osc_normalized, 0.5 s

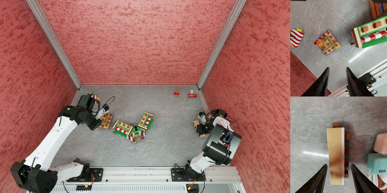R 267 -453 34, 24 6 -97, 17 -98 -2, 58. L 248 239 192, 32 -9 -94, -69 -71 -17, 41. Camera -122 -36 893, 63 -1 -77, -1 -100 1

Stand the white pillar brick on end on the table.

[0.019, 0.006, -0.074, 0.000, 0.000, 0.000, -0.27, 0.000, 0.000, 0.000, 0.000, 0.000, 0.000, 0.14]
